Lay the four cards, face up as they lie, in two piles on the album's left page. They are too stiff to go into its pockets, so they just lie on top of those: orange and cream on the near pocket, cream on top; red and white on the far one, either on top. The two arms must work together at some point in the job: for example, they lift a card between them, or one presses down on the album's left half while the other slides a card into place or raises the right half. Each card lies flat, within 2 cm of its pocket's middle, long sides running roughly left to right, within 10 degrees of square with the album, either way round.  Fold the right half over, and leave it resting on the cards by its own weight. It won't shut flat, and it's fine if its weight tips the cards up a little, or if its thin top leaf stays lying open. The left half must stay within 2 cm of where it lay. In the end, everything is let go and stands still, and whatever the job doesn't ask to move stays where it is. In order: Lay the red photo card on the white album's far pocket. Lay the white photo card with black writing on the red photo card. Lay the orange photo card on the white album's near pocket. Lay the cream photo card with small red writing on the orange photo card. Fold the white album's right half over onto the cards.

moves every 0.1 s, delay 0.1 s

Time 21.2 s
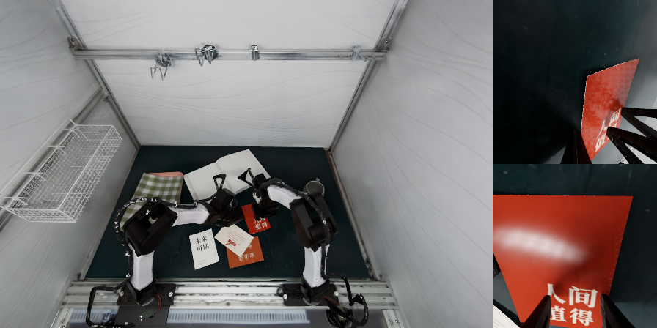C551 R519724350488599495595513530048 L498725350560577519574437524000

R512487494 L492510494497499504500
R510489496 L492510494497500504500
R507489498 L492510494496499504500
R506489499 L492510494497499504500
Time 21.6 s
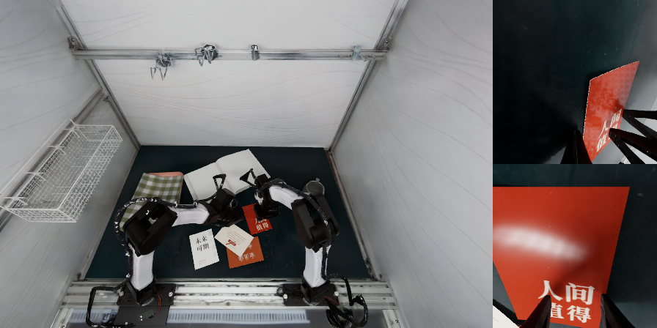C551 R521724348488599494595513530048 L498725350560577519574437524000

R506489499 L492510494497500504500
R506488499 L492510494496499504500
R506488499 L492510494496499504500
R506489499 L492510494497499504500
R505489500 L492510494497499504500
R501489502 L492510494496500504500
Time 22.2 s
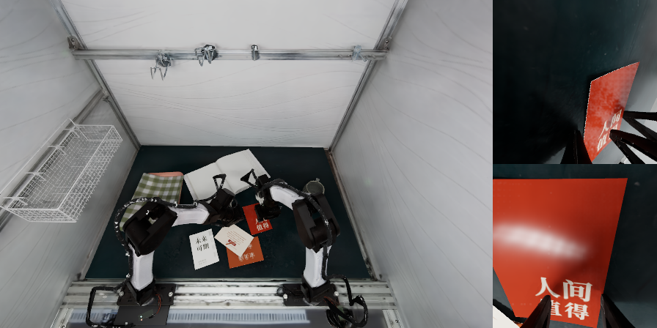C551 R523724347491599492595512529048 L498725350560577519574437524000

R497489506504499501500 L492510494496499504500
R496492507504499502500 L492510494497499504500
R496495506503499501500 L492510494497499504500
R496498505 L492510494496500504500
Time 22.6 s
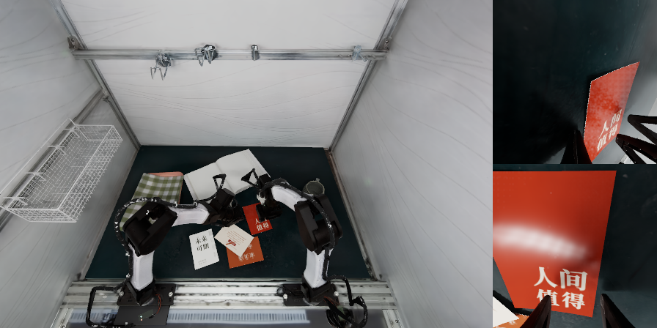C551 R524722347490599493595511530048 L498725350560577519574437524000

R496498505 L492510494496499504500
R497498505 L492510494497499504500
R497499505 L492510494497500504500
R498500503 L492510494496499504500
L492510494497499504500
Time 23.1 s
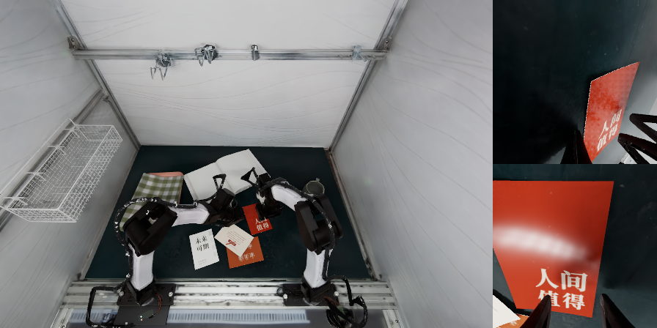C551 R523722348490599495595511531048 L498725350560577519574437524000

L492510494497499504500
L492510494496499504500
R503501499500501500500 L495504497498500502500
R506502499500502500500 L499497500500501500500
R506505498 L498495500
R505509497 L498492499
R505511496 L501493491
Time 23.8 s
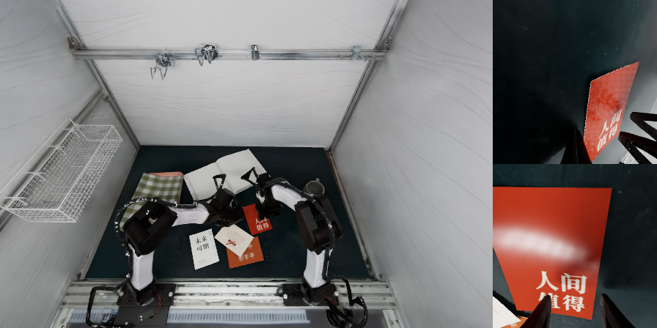C551 R523722349489599496595511530048 L498725350560577519574437524000

R505513495 L504493482
R504512495 L504496483
R504511494 L503499486
R502509494 L498504490497500501500
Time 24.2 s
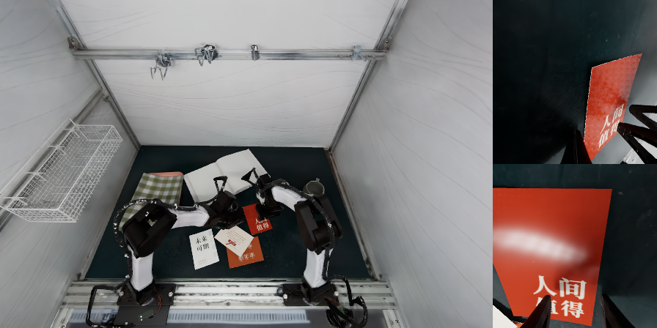C551 R523723349489599497595511530048 L499725347560578520574437523000

R501509493497501499500 L494509490496500503500
R502509492497501499500 L493509490496500503500
R499509491497501499500 L493510490496500503500
R497509490497501499500 L492510489495500503500
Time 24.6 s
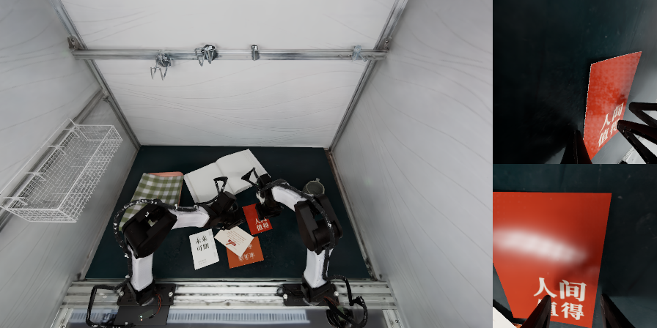C551 R523723349488599498595512531048 L499725347560577520574437523000

R495509489496501499500 L493510489495500504500
R493509488496501499500 L493510489495500504500
R495509489496501498500 L493510490495500504500
R496509490496502499500 L493510490495500504500
